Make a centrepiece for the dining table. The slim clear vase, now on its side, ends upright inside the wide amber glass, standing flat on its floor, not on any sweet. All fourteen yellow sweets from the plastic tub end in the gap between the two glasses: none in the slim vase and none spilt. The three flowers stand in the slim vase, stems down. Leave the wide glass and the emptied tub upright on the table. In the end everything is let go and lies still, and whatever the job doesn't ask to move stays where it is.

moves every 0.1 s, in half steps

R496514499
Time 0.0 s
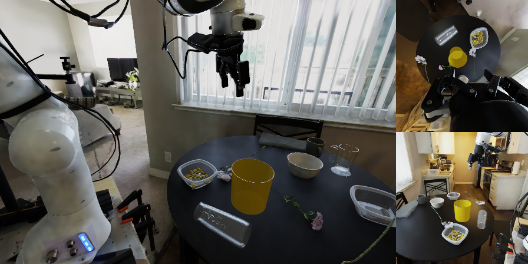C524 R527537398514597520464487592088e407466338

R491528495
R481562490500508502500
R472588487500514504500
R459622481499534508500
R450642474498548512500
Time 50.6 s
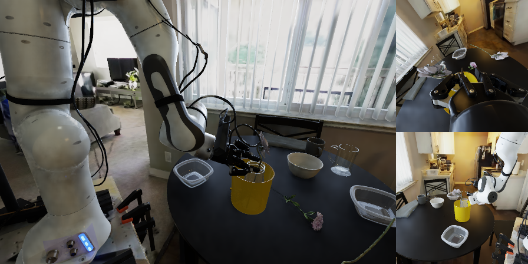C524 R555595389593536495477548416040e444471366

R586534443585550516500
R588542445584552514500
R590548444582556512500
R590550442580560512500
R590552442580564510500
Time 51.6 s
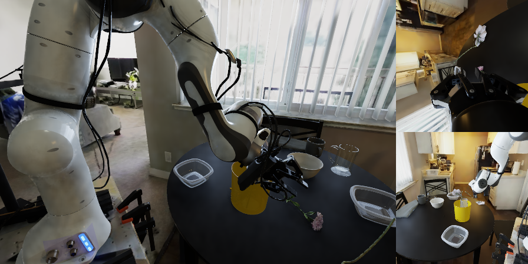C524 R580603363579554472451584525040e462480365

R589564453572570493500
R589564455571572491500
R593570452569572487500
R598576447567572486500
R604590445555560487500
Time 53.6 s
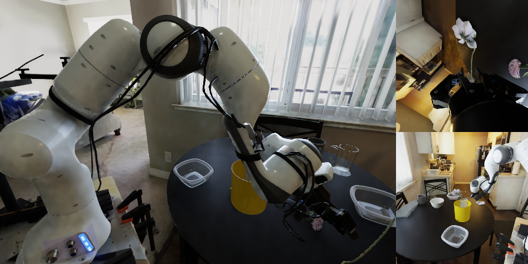C524 R608625344564565460498554584040e487506360

R496496500
R496496499
R496496499
R496496499
R496496499
R496496499
R496496499
R501510496
R505524491
R520556481
R533588474
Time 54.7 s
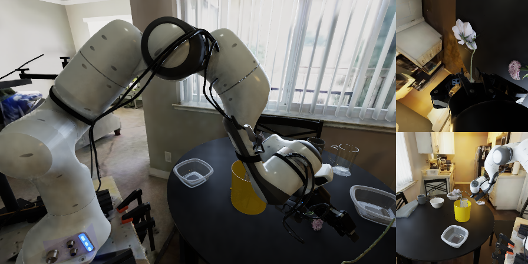C524 R608627343564565459498554584040e488508359

R549604470
R559612471
R558594479
R553574487503498494500
R540548497503500494500
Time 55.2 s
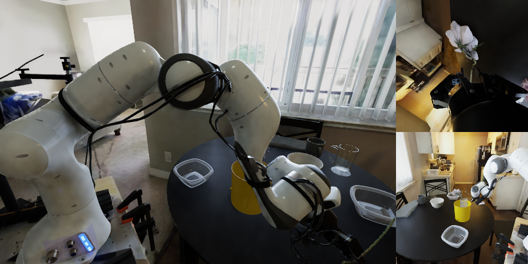C524 R613642337563565458497556583040e494521357

R531528504503500496500
R523516507503500496500
R517510508
R513510504
R510512503
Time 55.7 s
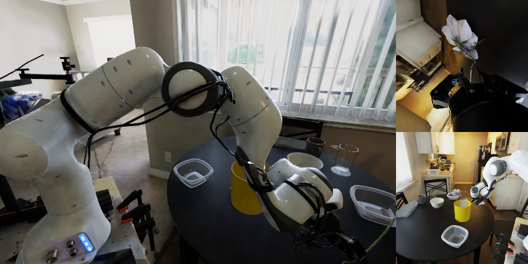C524 R616643338564565458498555583040e495524357

R508514503504500498460
R506512501504500498460
R504506501502500498464
R502500502500498500473
R500496502500498500482
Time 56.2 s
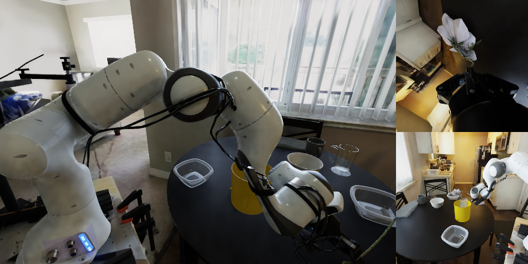C524 R617645338564565459499554584007e496527357

R500496500500498500491
R498496500
R498496498
hold
hold
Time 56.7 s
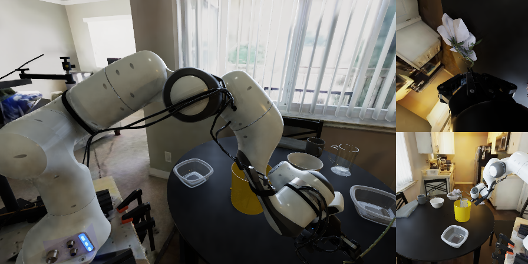C524 R617645338565565460498554584003e496527356

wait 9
R496500500
R496500500
R496502499
R496500499
hold
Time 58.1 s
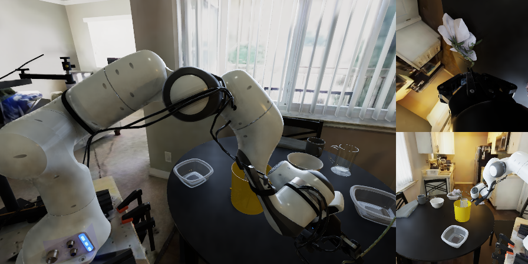C524 R617645338565565460498554584003e496526356

hold
hold
hold
R500486500
R500470502
R498432502
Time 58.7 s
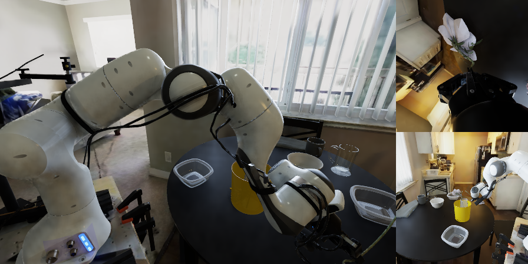C524 R617643338565565460499554584003e495524356

R497398504
R489362509507502505498
R480338515513504508498
R470348518524508515498
R462366517533510520498
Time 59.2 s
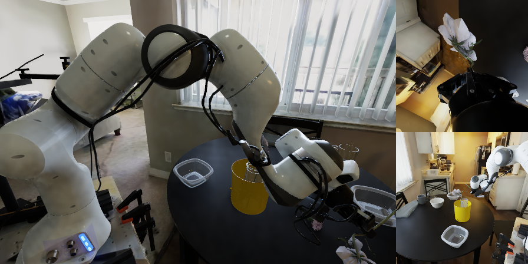C524 R618617341563569464501546589003e488508353

R457396513541510525498
R459416511544512529498
R459428511548514532498
R459432513549518536498
R454426522556522541498
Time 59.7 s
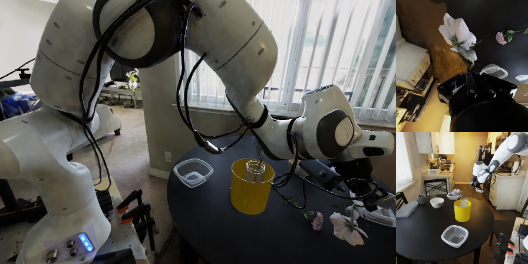C524 R613598344548586483505517598003e479494340

R451418528560524547498
R450408536567528552497
R453402542569530556497
R454400550570532560497
R457402558570532562497
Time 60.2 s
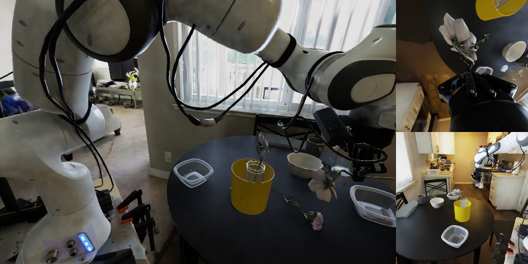C524 R601579351516598513526483595003e474490332

R460406563571532566498
R464412569571534568498
R465420573569536572498
R465426575568536574498
R462434579564534579498
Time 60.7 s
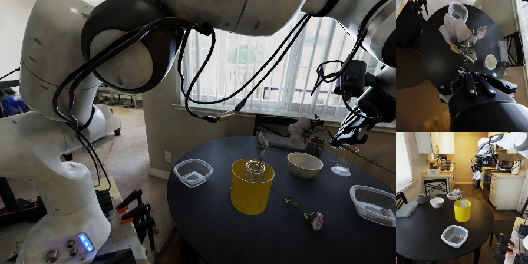C524 R588559363482586548556469576003e481499329

R456440584560530581498
R451452591557526584498
R443460594555524586498
R433470597551520588498
R423474596550516591498
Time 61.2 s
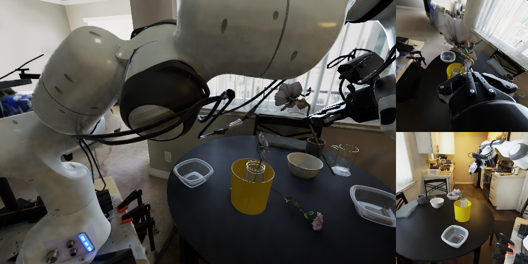C524 R575550381456549575580484557003e488512327

R406482600545510583498
R390488606538506578498
R386498603527504557498
R392504600515506536498
R415506577506508519498
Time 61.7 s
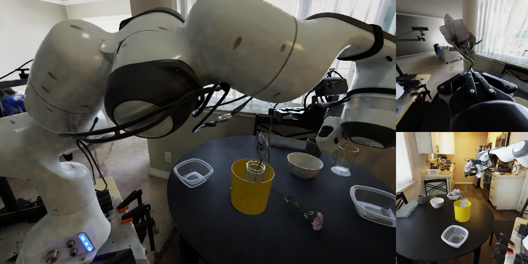C524 R557550402443513581582506557003e485508324

R434504555501510510498
R463500525500510504498
R487498506502512500498
R503496496504512500498
R513494492506512499498
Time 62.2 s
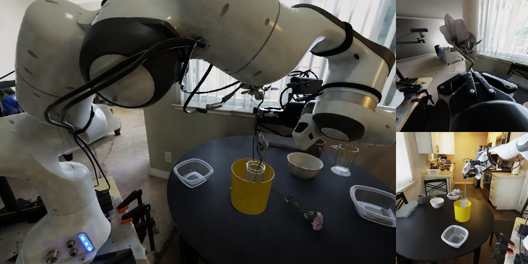C524 R548551407443514581582509557003e480500325

R517494494506510499498
R518494496506510499498
R516496498506508499498
R510498497
R506500499
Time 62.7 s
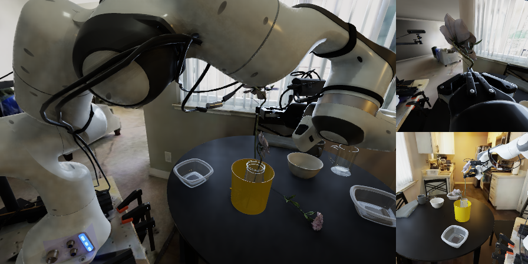C524 R550550407447511584584507553003e479499324

hold
hold
hold
hold
hold
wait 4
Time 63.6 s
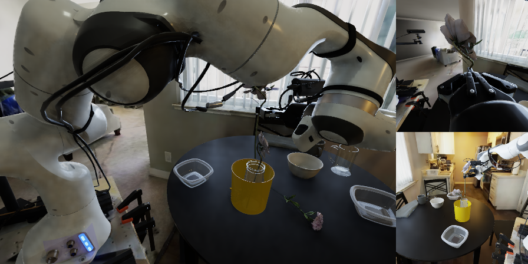C524 R550550407447511584585507553003e480499325

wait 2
R500516498
R498532498502498498498
R494574497503498494498
R488608498505498493498
R488642498505498491498
R490658499505498493498
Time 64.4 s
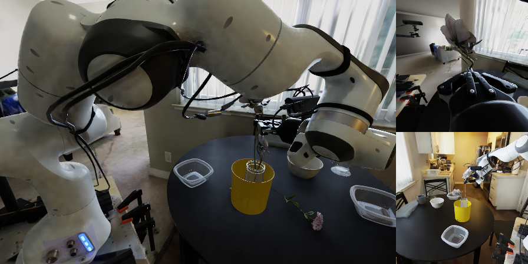C524 R549565406448514584585503552003e482502325

R494664501505496493498
R499664504505496493498
R503648506505496493498
R509632507505496493498
R513600504505494493498
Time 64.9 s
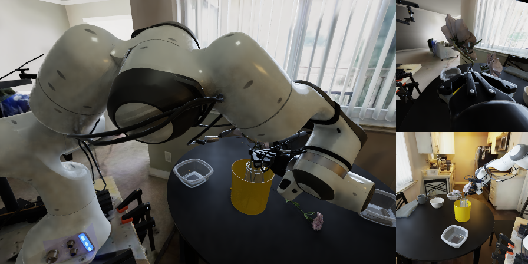C524 R548592406449515585586499551002e488513325

R515574504503494496498
R513546504503494496498
R511528505
R506516503502496498526
R504512503500496500526
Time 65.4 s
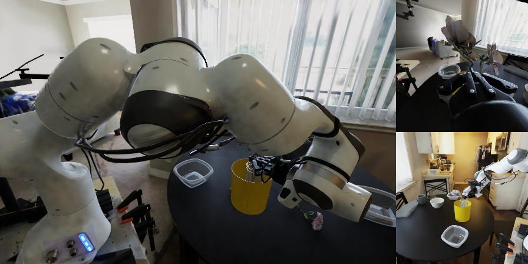C524 R550598406449515585585496552009e490519325

R502512502500496500523
R500514504500496500514
R500512504502496502505
R500508504
hold
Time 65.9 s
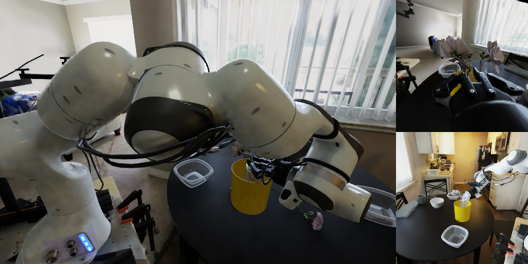C524 R550600407448516584585496553028e491520325

hold
R498492498
R498490496
R496490497
R496492497
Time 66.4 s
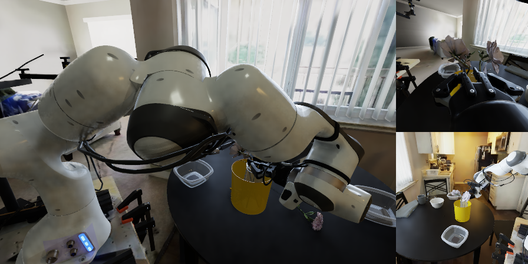C524 R550600407448515584584496554028e492522325

R496494497
R496496497
R498498496
hold
hold
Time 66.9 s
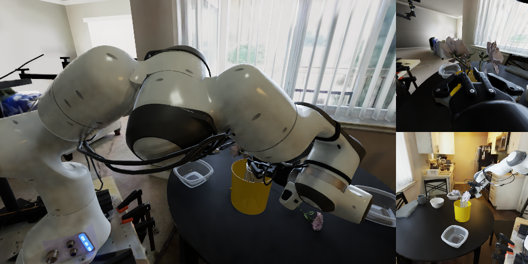C524 R550600406447514584584496553028e491522325

hold
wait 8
R508496487
R515492476
R527486456
R537480443
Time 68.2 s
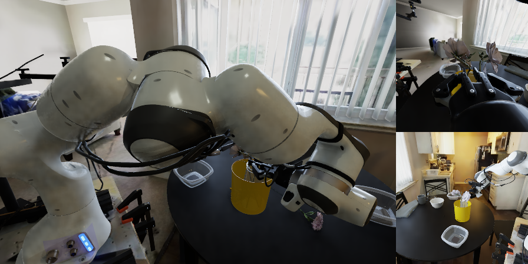C524 R551599403448514584585496553028e491522324

R555476421498500498512
R567478407498500500512
R596502415481502492509
R622530430464504486500
R636556461443506477500
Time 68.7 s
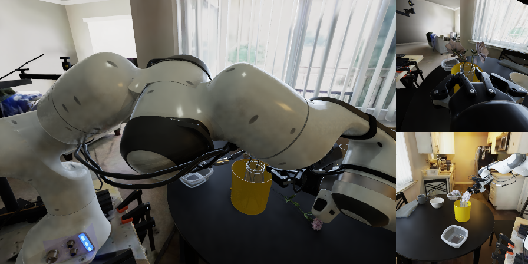C524 R565596386451526583586498551040e492525323

R640572489428506473500
R642584510419510466500
R646588522415514462500
R638594521416518460500
R629596514416520458500
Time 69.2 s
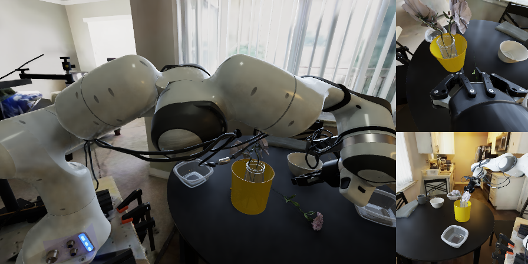C524 R589610387468571562590504542040e496528338

R604600511431518464500
R582602512444514469500
R552588510463510480500
R531578506478506489500
R518556502489502493500
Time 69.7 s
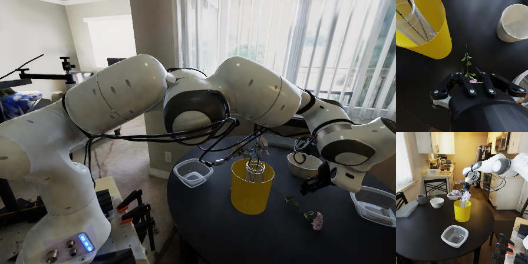C524 R599625389483590541594502535040e497529349

R516536498495502495500
R516520500497500494500
R515512506
R513510508
R513510508
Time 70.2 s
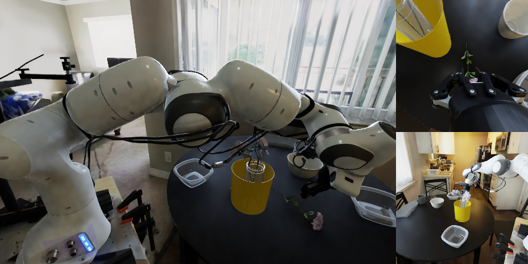C524 R600627388484590540594502534040e497530350

R511510509
R509510507
R507508505
R504504503
hold
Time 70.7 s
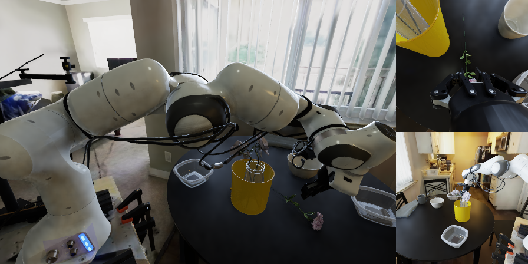C524 R601629390485591539594501534040e497532351

hold
hold
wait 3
R497514504
R495528507
R494564515
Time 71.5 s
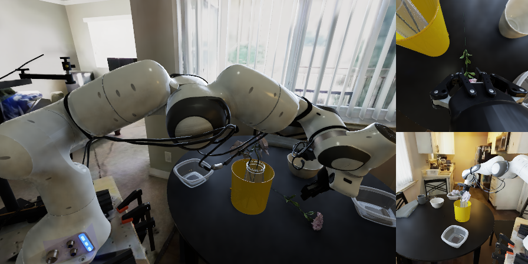C524 R601631389485591539594501535040e497533351

R493592523
R494608531
R496610533
R501586528
R504562520
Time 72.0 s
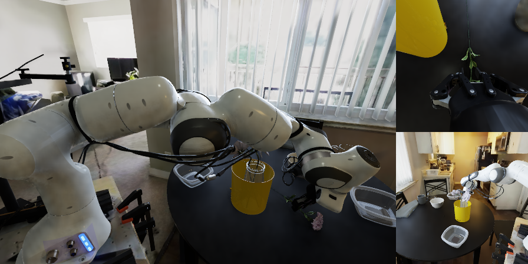C524 R598649394484591539594502535040e498543353

R509530511
R511510505
R510498503
R508496503
R504496503
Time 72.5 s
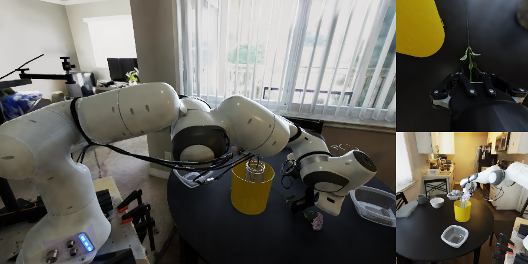C524 R599652395485591539594500535040e498547354

hold
R500500502500502502460
R500502500500502502460
R500502500500500502464
R498500500500500502473
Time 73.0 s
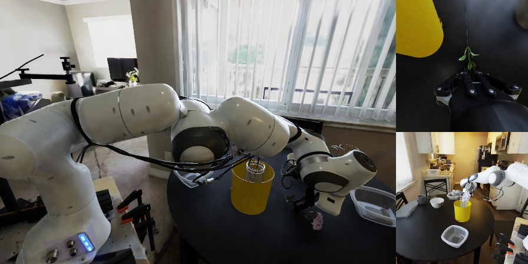C524 R600652395486591540594500534014e498548354

R496498500500500502482
R496496499498500502491
R496496499
R496496499
R496498499
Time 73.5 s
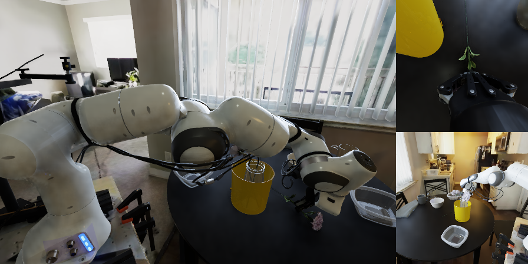C524 R600652395485591540594500535002e498548354

hold
hold
hold
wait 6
R498482500
R498464500
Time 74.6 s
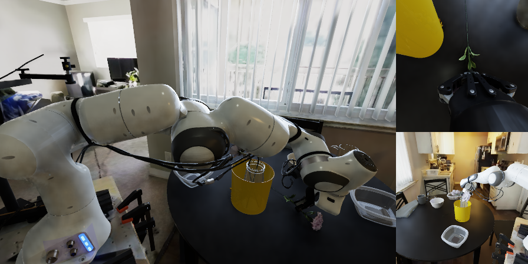C524 R600651395485591539594500534001e498547355

R496422499
R492386499
R486346498492500501500
R477318497486500500500
R469306494467502496500
